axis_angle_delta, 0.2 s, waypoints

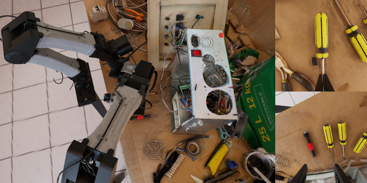R 203 32 105, 5 6 -100, 39 92 7, 48. L 205 196 26, 34 -26 -91, -60 -80 1, 4. Camera 146 -170 817, 10 34 -94, 96 -28 0

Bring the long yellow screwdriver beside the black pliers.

right position: 0.0 0.0 0.0; rotation: -0.25 0.89 0.38 0.4; gripper: 4.8
left position: 0.1 0.0 0.0; rotation: 0.21 -0.67 0.71 0.7; gripper: 0.0
